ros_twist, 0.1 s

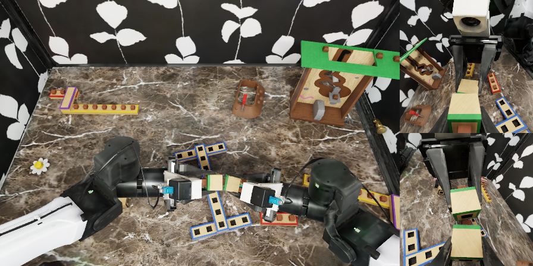R 198 -66 189, 35 90 -27, 88 -22 42, 31. L 197 -9 209, 9 -97 -21, -88 2 -47, 31. Camera 1 5 712, 53 1 -85, 0 -100 -1

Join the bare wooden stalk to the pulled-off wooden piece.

right_twist: {linear: {x: 0.000, y: 0.000, z: 0.000}, angular: {x: 0.00, y: 0.00, z: 0.00}}
right_gripper: {position: 0.000}
left_twist: {linear: {x: 0.000, y: 0.000, z: 0.000}, angular: {x: 0.00, y: 0.00, z: 0.00}}
left_gripper: {position: 0.000}
